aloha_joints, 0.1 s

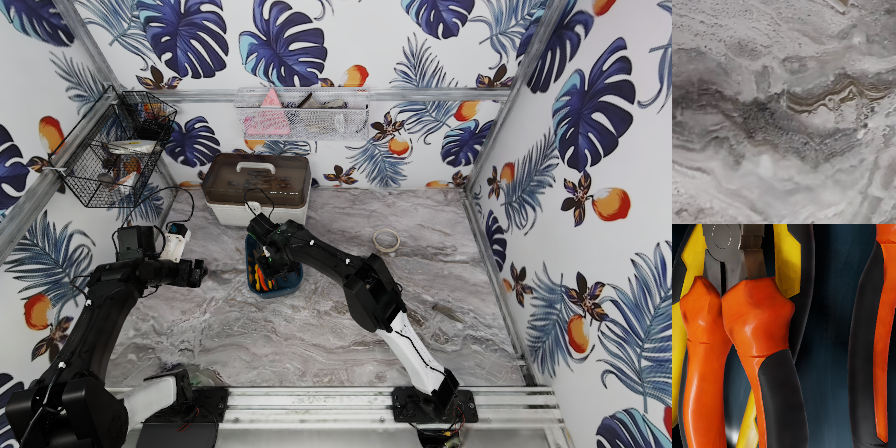R joints 52 136 122 -59 -4 22, 331 115 71, 13 28 -95, 49 -85 -18, 30. L joints 11 66 53 -45 11 17, 295 327 160, 55 -9 -83, -16 -99 0, 83. Camera -119 -64 882, 62 0 -79, 0 -100 0
[0.196, 1.158, 0.928, -0.784, 0.195, 0.302, 0.89, 0.899, 2.371, 2.136, -1.025, -0.062, 0.385, 0.32]

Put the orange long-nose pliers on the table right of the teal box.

[0.196, 1.158, 0.928, -0.784, 0.195, 0.302, 0.89, 0.901, 2.393, 2.126, -1.000, -0.065, 0.397, 0.31]
